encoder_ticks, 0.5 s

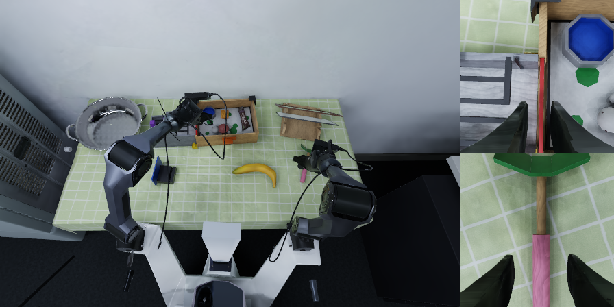R joints -13 83 -32 -6 22 11, 265 -364 53, 33 -12 -94, -32 -95 1, 40. L joints -31 113 -88 21 48 -48, 438 98 119, 46 5 -89, 9 -100 -1, 17. Camera -142 -29 938, 46 -2 -89, 0 -100 2
1905,2991,1689,1984,2302,2172,40,1692,3330,1044,2284,2592,1497,17

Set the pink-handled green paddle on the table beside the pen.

1908,3049,1729,1940,2207,2223,40,1692,3345,1080,2299,2541,1475,18
